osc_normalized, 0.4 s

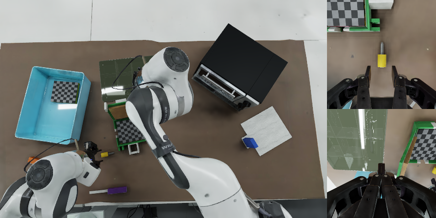R 633 129 164, 0 44 -90, -99 -15 -7, 0. L 369 293 67, 2 -9 -100, -98 -17 0, 41. Camera 458 19 877, 14 -1 -99, -1 -100 1

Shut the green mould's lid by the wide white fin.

[-0.002, 0.010, -0.011, 0.000, 0.000, 0.000, 0.99, 0.000, 0.000, 0.000, 0.000, 0.000, 0.000, 0.09]
